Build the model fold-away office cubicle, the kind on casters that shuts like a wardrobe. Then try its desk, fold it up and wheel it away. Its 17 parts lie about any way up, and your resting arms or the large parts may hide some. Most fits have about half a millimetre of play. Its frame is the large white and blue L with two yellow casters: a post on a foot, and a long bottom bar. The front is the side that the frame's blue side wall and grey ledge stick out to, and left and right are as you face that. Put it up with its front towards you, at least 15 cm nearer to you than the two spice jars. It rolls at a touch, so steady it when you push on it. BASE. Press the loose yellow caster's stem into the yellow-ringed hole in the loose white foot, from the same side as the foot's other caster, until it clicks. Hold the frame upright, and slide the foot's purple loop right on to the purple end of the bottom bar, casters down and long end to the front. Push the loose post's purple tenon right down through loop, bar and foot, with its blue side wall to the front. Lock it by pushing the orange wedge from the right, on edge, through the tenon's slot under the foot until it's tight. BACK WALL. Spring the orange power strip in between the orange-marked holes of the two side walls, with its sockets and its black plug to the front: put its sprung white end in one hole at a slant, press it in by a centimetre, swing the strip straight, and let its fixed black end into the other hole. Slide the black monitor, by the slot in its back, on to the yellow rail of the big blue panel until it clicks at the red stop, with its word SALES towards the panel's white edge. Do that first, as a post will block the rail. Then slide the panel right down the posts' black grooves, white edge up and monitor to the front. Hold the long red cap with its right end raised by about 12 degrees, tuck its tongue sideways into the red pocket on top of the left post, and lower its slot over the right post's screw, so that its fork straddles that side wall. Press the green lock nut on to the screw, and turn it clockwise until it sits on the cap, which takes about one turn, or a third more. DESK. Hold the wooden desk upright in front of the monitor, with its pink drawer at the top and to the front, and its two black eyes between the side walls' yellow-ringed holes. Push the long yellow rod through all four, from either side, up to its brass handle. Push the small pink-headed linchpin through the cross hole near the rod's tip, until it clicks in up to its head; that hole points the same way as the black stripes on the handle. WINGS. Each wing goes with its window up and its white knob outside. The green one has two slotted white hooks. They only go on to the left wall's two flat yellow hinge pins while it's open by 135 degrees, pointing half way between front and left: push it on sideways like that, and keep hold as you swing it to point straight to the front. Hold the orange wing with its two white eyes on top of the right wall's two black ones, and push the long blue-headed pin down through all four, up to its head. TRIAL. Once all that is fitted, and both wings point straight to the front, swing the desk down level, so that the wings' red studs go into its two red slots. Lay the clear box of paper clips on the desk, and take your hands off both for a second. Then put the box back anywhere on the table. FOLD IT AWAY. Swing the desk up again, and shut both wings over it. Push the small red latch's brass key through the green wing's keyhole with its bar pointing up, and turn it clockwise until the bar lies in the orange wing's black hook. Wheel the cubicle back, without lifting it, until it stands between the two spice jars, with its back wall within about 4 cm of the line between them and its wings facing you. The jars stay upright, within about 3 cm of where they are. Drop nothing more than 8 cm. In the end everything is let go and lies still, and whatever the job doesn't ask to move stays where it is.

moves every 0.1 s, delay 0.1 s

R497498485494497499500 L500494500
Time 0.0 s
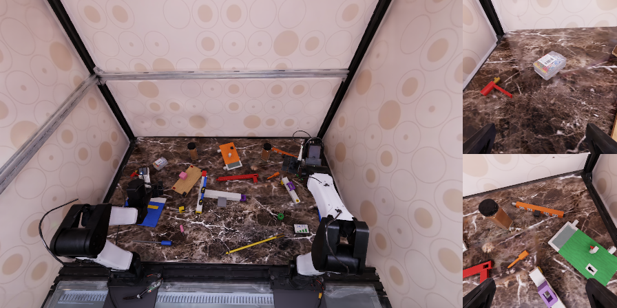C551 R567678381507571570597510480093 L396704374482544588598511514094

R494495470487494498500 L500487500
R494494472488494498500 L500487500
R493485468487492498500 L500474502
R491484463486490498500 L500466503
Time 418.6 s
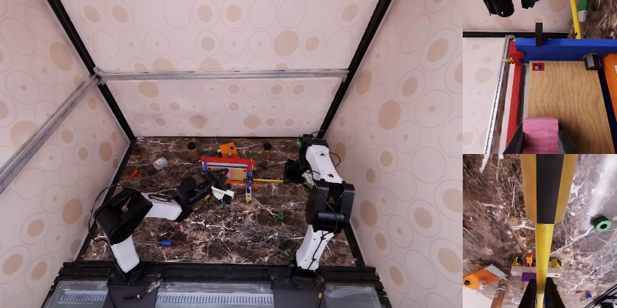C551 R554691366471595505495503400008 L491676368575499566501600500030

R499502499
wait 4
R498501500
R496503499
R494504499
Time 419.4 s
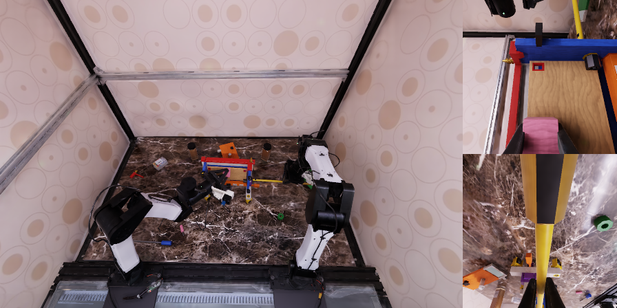C551 R553692366470595504495502400008 L491676368575499566501600500030

R494504500
R494502501
R495501501
R497500501
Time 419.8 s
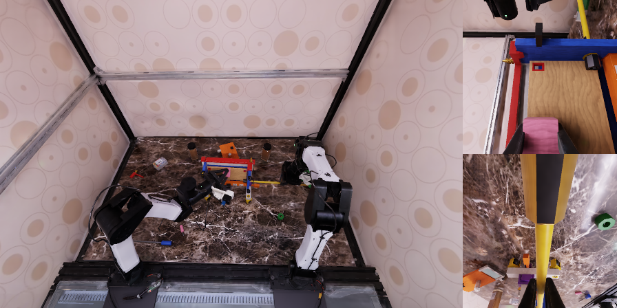C551 R551694365470595503496501400008 L491676368575499566501600500030

R499498501
R500497502
R501497501
R501497501
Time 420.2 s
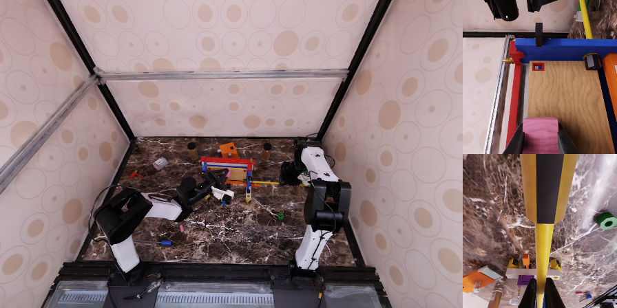C551 R551694365470595503495501400008 L491676368575499566501600500030

R501497500
R501496500
R501496500
R501496500
R501497500
R501497500
R501497500
R500497500
R500498500
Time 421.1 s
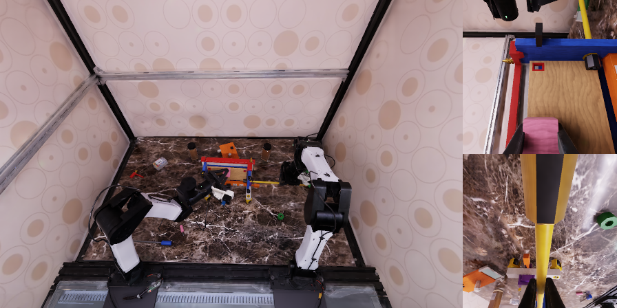C551 R551694365470595504495502400008 L491676368575499566501600500030

hold
hold
hold
R503500500
R505500501
R505500501
R504500501
R502500501
R499500501
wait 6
R500499501500501498494
R500497501500502497494
R498497502500502497494
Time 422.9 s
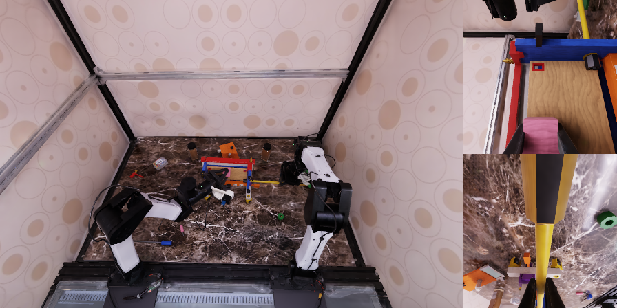C551 R551694365470595504494502400008 L491676368575499566501600500030

R496497502
R495497502
R495497502
R495497502
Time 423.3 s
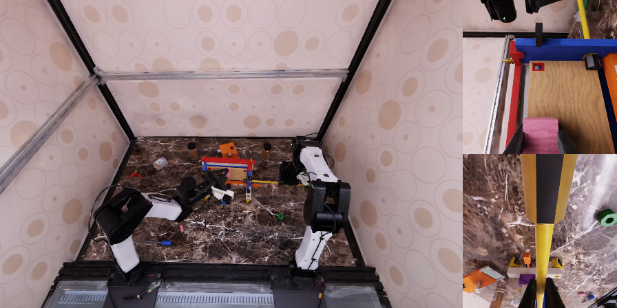C551 R549694365471596503493502400008 L491676368575499566501600500030

R494497502
R494497502
R493498502
R492498502
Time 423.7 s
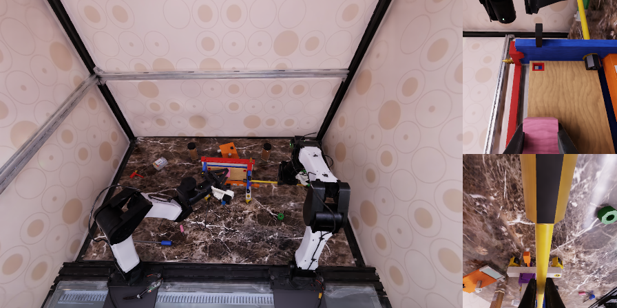C551 R548693365471596503493501400008 L491676368575499566501600500030

R492498503
R492498503
R492498502
R493498502
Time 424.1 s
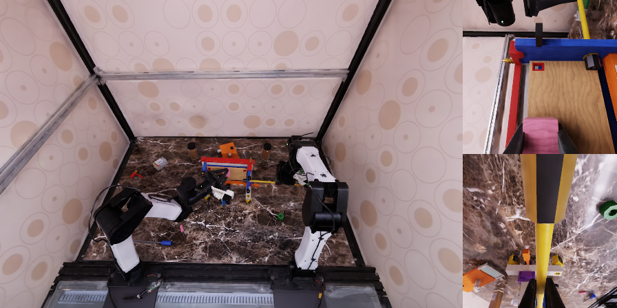C551 R546693366471596503493501400008 L491676368575499566501600500030

R492498503
R491498503
R493498503
R493498503
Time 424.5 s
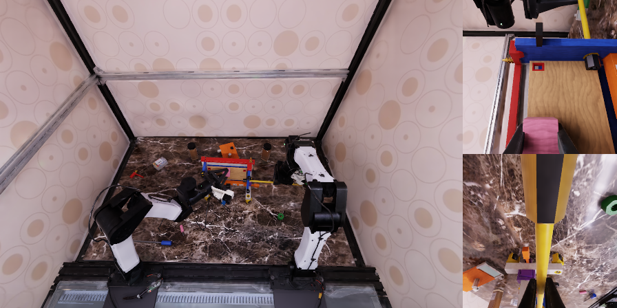C551 R543693366472596503493501400008 L491676368575499567501600500030

R492499503
R493499503
R492499503
R492499503
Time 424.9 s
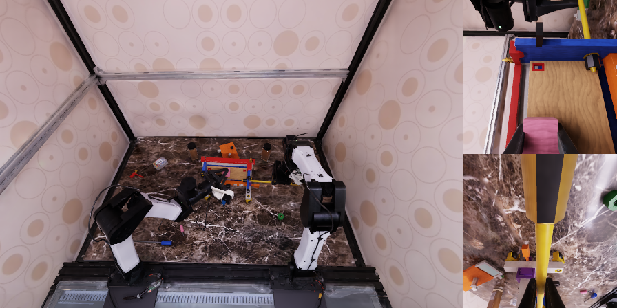C551 R542693366472596503493501400008 L491676368575499567501600500030

R493499503
R495499503
R497499502
R499499502
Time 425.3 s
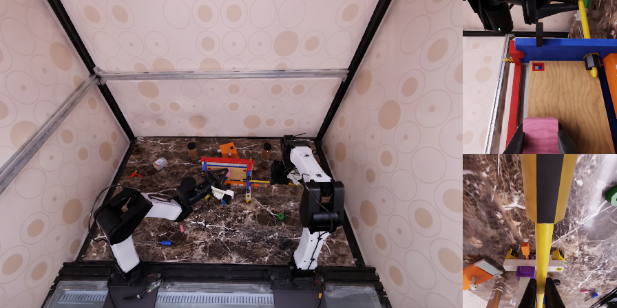C551 R540693366472596503493501400008 L491676368575499566501600500030

R499499502
R499499502
R499499502
R500499502
R501499502
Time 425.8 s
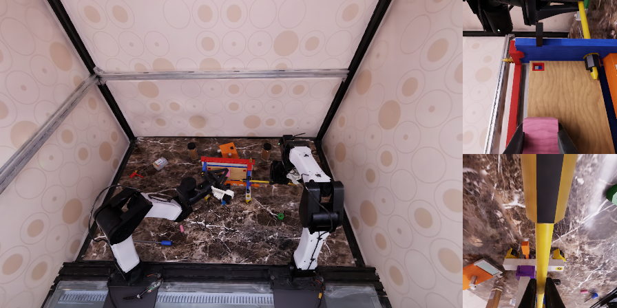C551 R539693366472596504493502400008 L491676368575499566501600500030

R501499502
R501499502
R501500501
R501500501
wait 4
R498500501
R495500501
R494500501
R491500501
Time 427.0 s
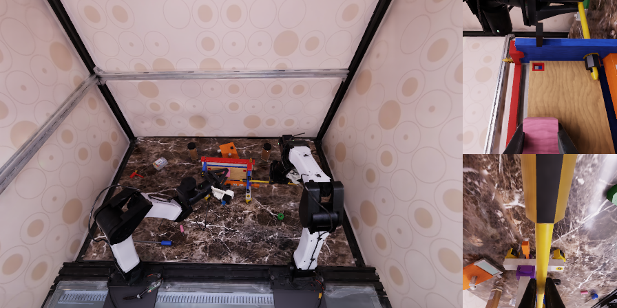C551 R539693366473596504494502400008 L491676368575499566501600500030

R489500501
R490500501
R490500501
R489501501
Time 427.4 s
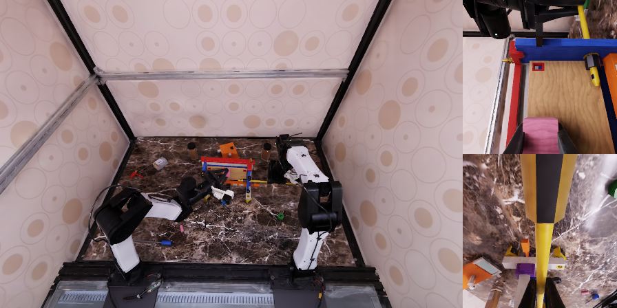C551 R537693366474596504493502400008 L491676368575499566501600500030

R489501501
R488501502
R487501502
R488502502
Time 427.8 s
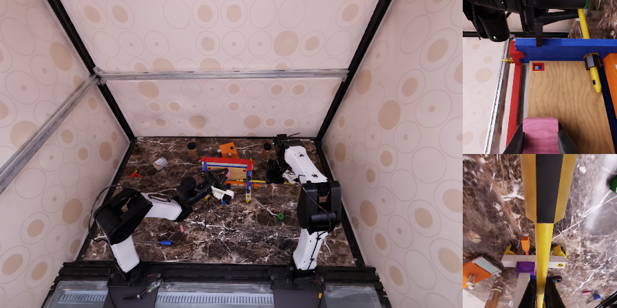C551 R535692366475597504493503400008 L491676368575499566501600500030

R487502502499500503494
R486503502499499503494
R485503502499499503494
R483503502499499504494
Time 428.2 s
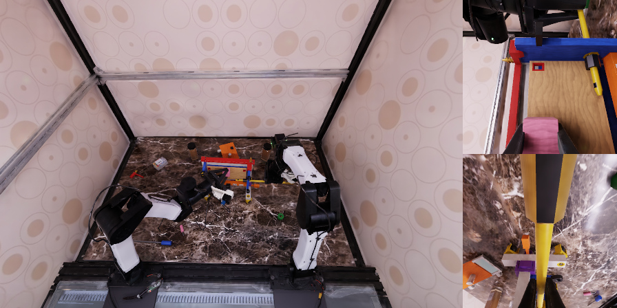C551 R534692366476597505493503400008 L491676368575499566501600500030

R480503502499499504494
R500500500500500500494
hold
hold
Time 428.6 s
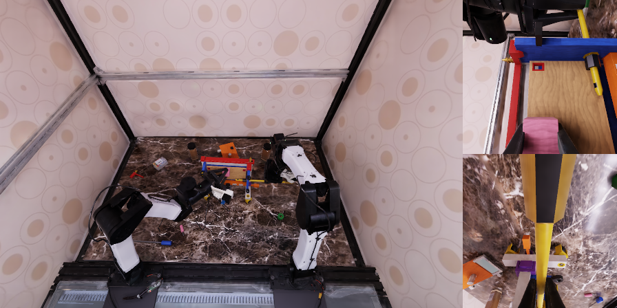C551 R534692367477597505493504400008 L490676368575499567501600500030

R498500499
R498502499499499503508
R498504499498499506500
R494504499498498506500
R491504499498499505500
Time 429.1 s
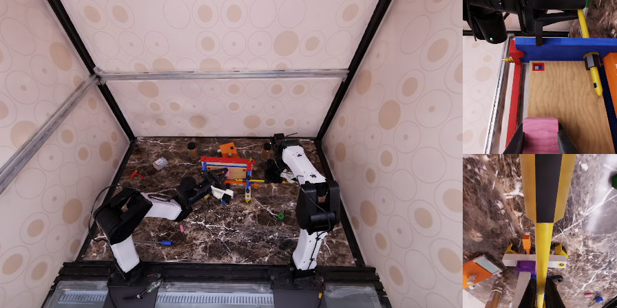C551 R534692367476597505493504400008 L490676368575499567501600500030

R489504499498499505500
R486504500498499505500
R485504500498499505500
R483504500498499505500
R481503501498499505500
R478503501498499505500
R476503501498499505500
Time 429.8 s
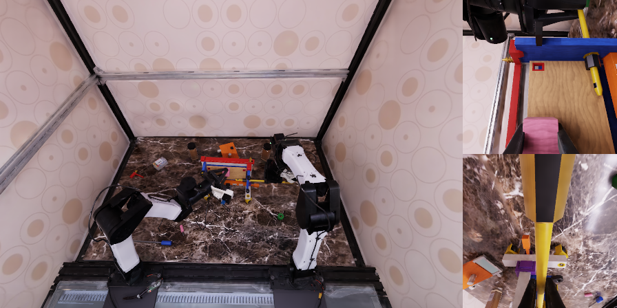C551 R534692367477597505493503400008 L490676368574499567501600500030

R474503500498499506500
R471503500498499506500 L502500499
R500500500500500500500 L502500499
L502500499
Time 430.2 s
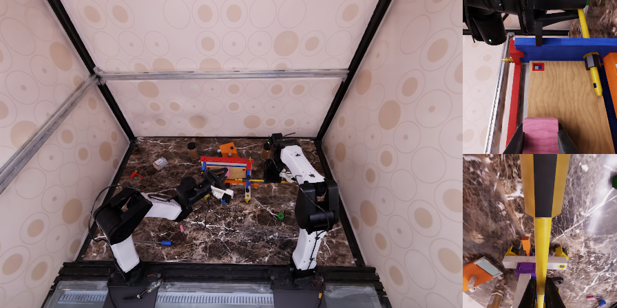C551 R534692367480598506492504400008 L490676369574499567500600501030

L502500498
R497500499 L501500499
R496500499
R496500499500499501524
R496500499500500501524
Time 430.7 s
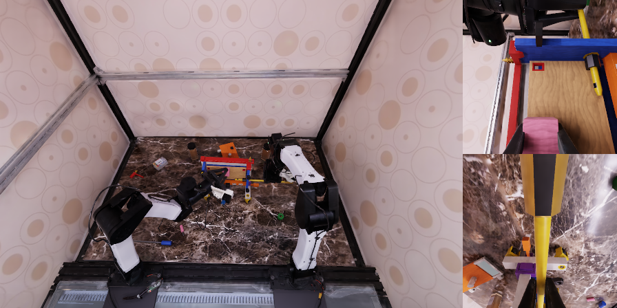C551 R534692368480598506492505400017 L490675368574499567501600501030

R498500499499500501514
R500501497
R501501497 L498500502
R502501497 L498500502
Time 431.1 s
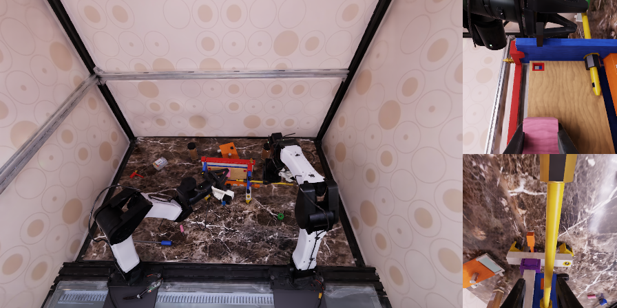C551 R533692368478597507492506400031 L491675368575499566501600501030

R515501497 L498500502
R528501496 L498500502
R538500496 L498500502
R543500494500499500500 L498500502
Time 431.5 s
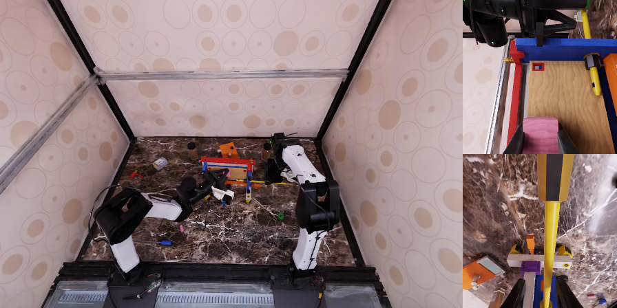C551 R539692369478597507490505401031 L491675368575499566501600501030

R536502492500496508500 L498500502
R529505491501494516500 L499500502
R515506491500494515500
R510507492500494516500
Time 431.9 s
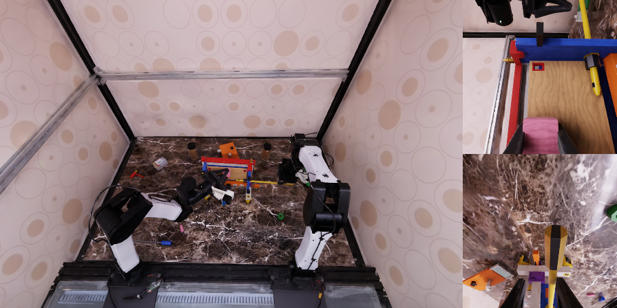C551 R552692368469595509487505401031 L491676368575499566501600501030

R506507494500493517500
R506509493499494518500
R506512493498495513500
R503512493498495512500
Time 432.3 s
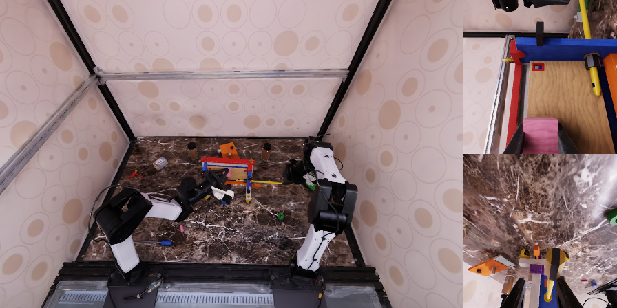C551 R554692368455589510490506401031 L491676368575499566501600500030

R503512494498495510500
R506513494497496510500
R508513495497497510500
R510513496498497509500
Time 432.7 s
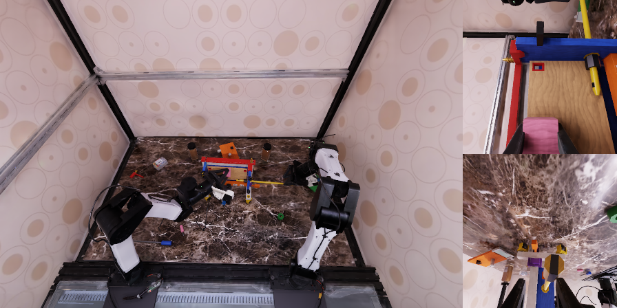C551 R555692367446584509492506400031 L491676368575499566501600500030

R511512497499497508500
R505507498499497507500
R500504498500497505500
R497503498499498504500
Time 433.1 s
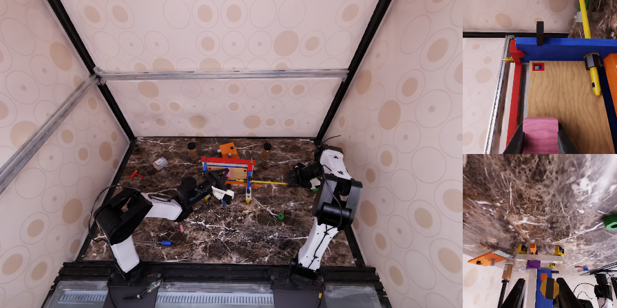C551 R559695367443582508493505400031 L491676368575499566501600500030

R497503498499499503500
R498504497498499503500
R498504497498499503500
R498504497498499503500
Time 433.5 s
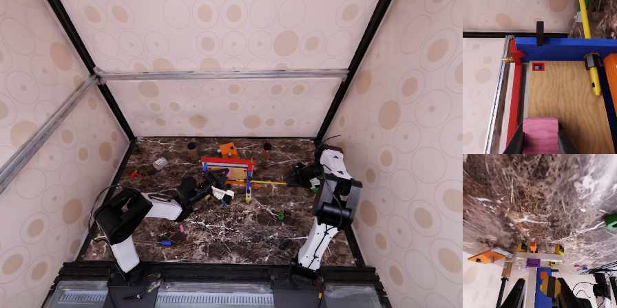C551 R558694367442581508494506400031 L491676368575499566501600500030

R499504498
R500503499
hold
hold
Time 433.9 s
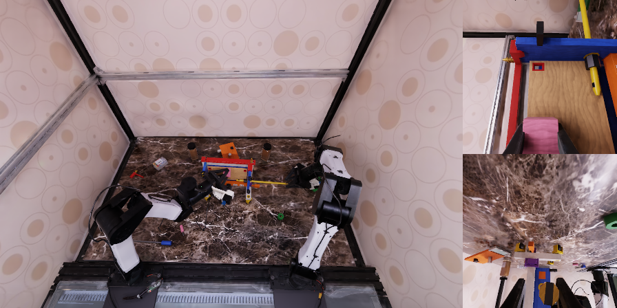C551 R558695366440580507494504400031 L491676368575499566501600500030

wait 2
R502501498
R504501497
R505502496
R505502495
R503502495
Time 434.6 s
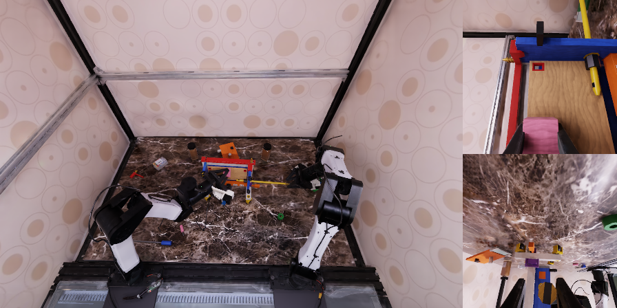C551 R560695366440580508494505400031 L491676368575499566501600500030

R501502496
R500502496
R499502496
R499502497
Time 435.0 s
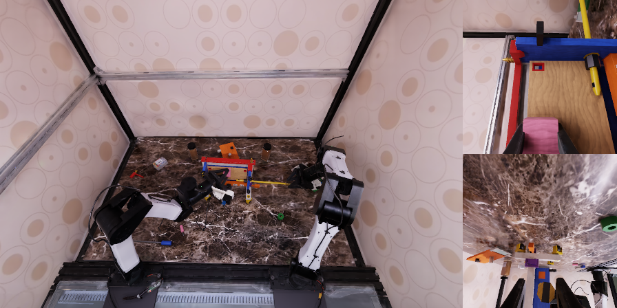C551 R560695366440580507494505400031 L491676368575499566501600500030

R499502497
R499502497
R500502497
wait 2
R500499500500500499495
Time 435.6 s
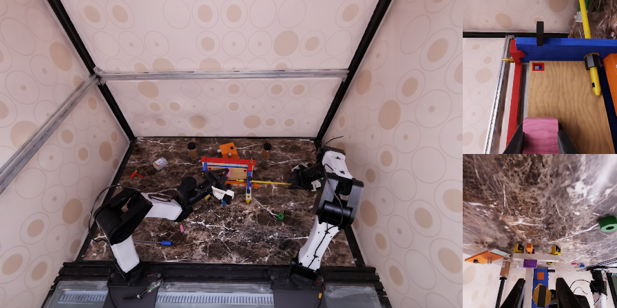C551 R560696365440579507494504400031 L491676368575499566501600500030

R500500500500500499495
R501500500500500499495
R500500500500500499495
R500499500500500499495
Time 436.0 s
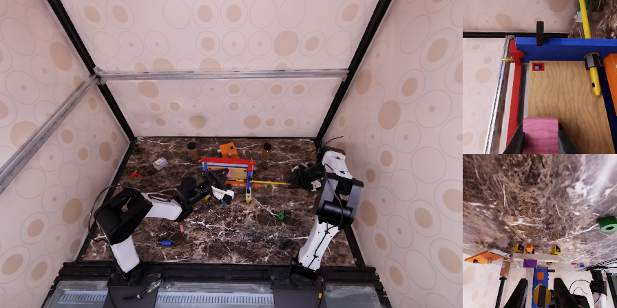C551 R560696365440580507494504400024 L491676368575499566501600500030

R500499500500500499495
R500499500500500500495
R500499500500500500495
R500499501500500500495
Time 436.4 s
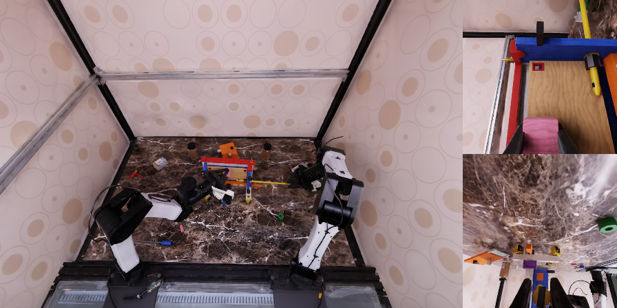C551 R560696365440580506494504400017 L491676368575499566501600500030

R500499501500500500495
R500499500500500500495
R500499501500500500495
R500499501500500500495
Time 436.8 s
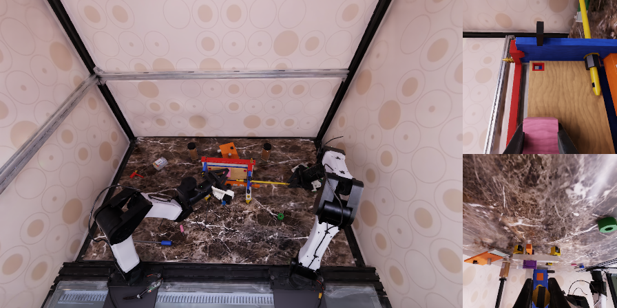C551 R560696365440580506494503400014 L491676368575499566501600500030

R500499501500500500495
R500499501500500500509
hold
hold
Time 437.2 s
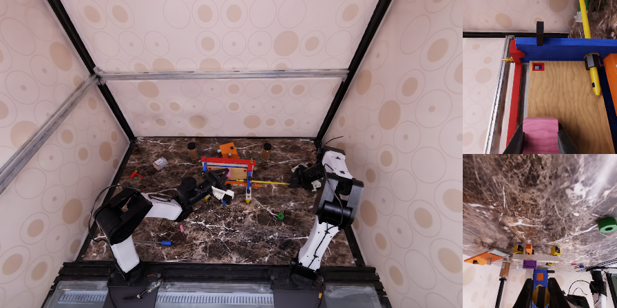C551 R560696365440580506494503400015 L491676368575499566501600500030

hold
hold
hold
hold
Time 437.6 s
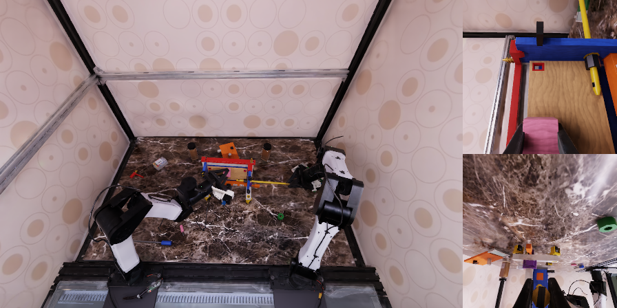C551 R560696365440580506494503400015 L491676368575499566501600500030

hold
R498499501501500499500
R495497501
R494496501501501497500
R492495501501501497500
R489495501501501497500
R487494502
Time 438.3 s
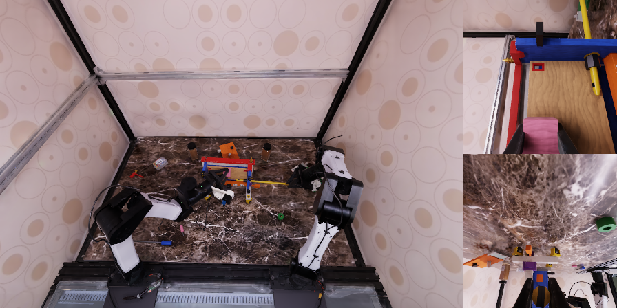C551 R560696365443582505493502400015 L491675368575499566501600500030

R486494501
R484494501
R486495501503500501500
R488495500503500501500
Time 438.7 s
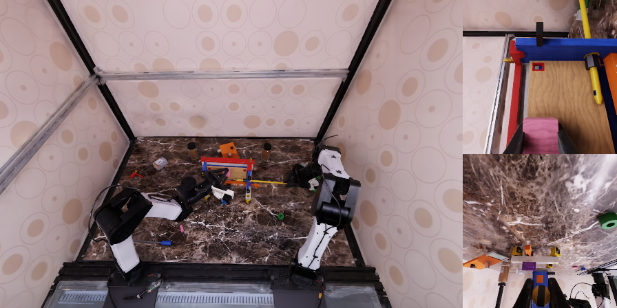C551 R557696365444583504494501400014 L491675368575499566500600500030

R488495500503500501500
R487495500503500501500
R487496500503500501500
R486496500503500501500
